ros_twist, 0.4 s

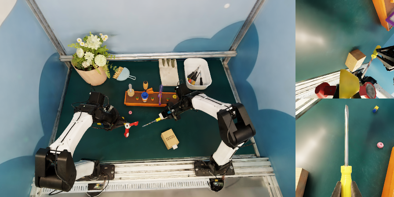R 261 -51 99, -19 76 -62, 88 41 24, 15. L 224 153 139, 5 -69 -72, 50 -60 62, 12. Camera -88 44 935, 49 -2 -87, -3 -100 1

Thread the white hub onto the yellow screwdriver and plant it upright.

right_twist: {linear: {x: -0.003, y: 0.003, z: -0.001}, angular: {x: 0.00, y: 0.01, z: 0.01}}
right_gripper: {position: 0.000}
left_twist: {linear: {x: -0.086, y: -0.056, z: 0.053}, angular: {x: -0.32, y: -1.14, z: -0.96}}
left_gripper: {position: 0.000}
